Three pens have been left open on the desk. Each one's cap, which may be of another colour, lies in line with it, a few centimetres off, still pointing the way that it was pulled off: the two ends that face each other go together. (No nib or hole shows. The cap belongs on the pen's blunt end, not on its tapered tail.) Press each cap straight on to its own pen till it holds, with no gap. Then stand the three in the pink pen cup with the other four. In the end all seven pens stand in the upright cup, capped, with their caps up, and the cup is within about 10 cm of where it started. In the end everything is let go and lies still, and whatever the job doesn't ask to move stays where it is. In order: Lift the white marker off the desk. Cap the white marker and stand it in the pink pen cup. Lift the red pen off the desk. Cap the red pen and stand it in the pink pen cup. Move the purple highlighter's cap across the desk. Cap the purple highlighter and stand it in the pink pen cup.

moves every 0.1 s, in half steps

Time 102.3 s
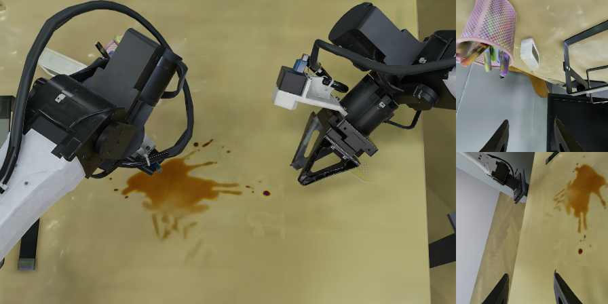C574 R509686293431540440489576564045 L438669320453570554429507430046

hold
hold
hold
hold
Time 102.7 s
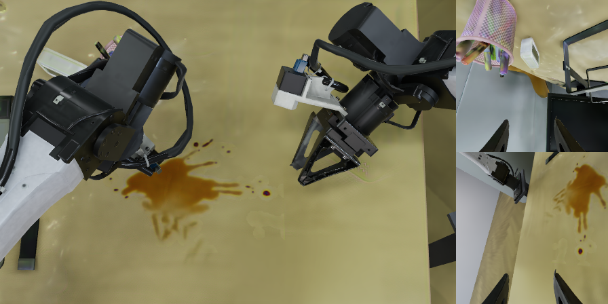C574 R509686293431540440489576564045 L438669320453570554429507430046

hold
hold
hold
hold
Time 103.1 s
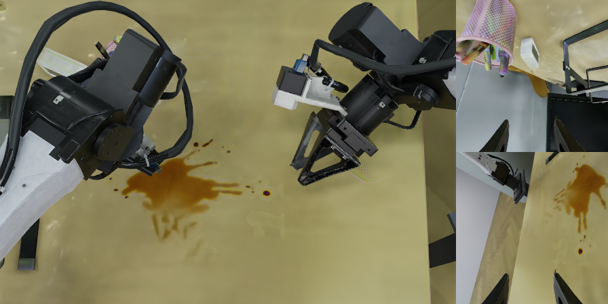C574 R509686293431540440489576564045 L438669320453570554429507430046

hold
hold
hold
hold
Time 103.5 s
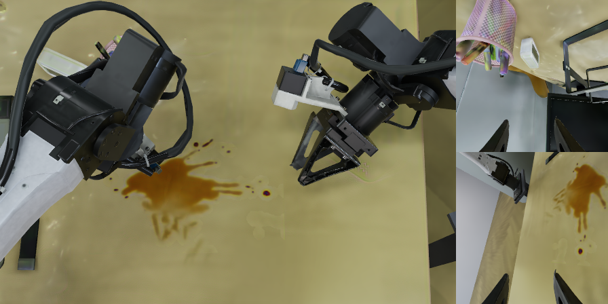C574 R509686293431540440489576564045 L438669320453570554429507430046

hold
hold
hold
hold
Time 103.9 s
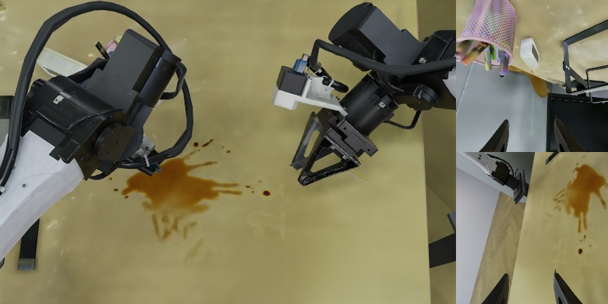C574 R509686293431540440489576564045 L438669320453570554429507430046

done
